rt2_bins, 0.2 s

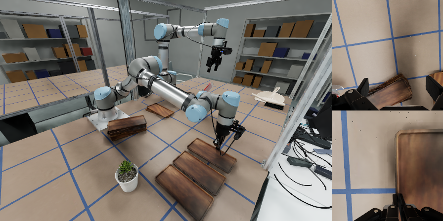R 789 -97 39, 0 0 -100, 1 -100 0, 6. L 505 267 354, -6 -4 -100, -12 -99 5, 87. Camera 958 -691 592, -61 62 -50, 72 70 0

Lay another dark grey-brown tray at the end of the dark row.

0 128 128 125 128 128 128 254 128 128 128 128 128 128 0
